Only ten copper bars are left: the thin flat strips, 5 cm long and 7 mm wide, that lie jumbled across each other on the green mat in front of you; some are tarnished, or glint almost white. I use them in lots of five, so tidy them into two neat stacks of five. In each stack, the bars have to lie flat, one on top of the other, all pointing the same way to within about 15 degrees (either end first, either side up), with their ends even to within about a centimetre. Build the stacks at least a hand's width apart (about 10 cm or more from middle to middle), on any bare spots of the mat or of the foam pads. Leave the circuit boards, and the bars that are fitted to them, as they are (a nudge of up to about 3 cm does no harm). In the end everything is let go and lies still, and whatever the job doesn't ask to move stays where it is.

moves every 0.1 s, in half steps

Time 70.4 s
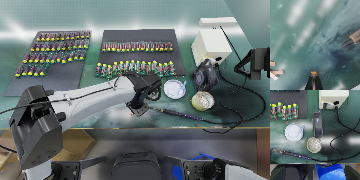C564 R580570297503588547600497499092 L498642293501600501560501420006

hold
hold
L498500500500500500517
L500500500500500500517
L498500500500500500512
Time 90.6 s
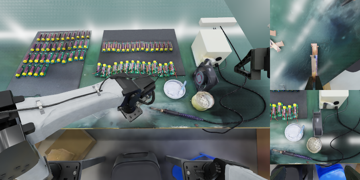C564 R580570297503588547600497499092 L490636287500600501560501420006

L502488502
hold
L498504498
L498504498
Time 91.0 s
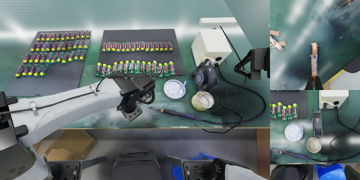C564 R580570297503588547600497499092 L490635287501600502560501420006

hold
hold
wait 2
L502512502
L502524502
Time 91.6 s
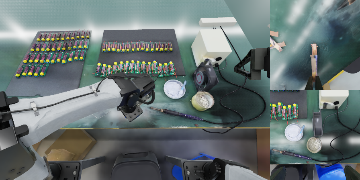C564 R580570297503588547600497499092 L491636287502600502560501420006

L498530500
L496534496
L496532496
L496528496496500506495
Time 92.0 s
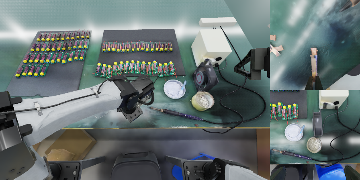C564 R580570297503588547600497499092 L491638287503600503560501420006

L496524496496500506495
L496524496496500506495
L496524496496500506495
L496524496496500506495
L496522496496500506495
L496522496496500506495
L496514498
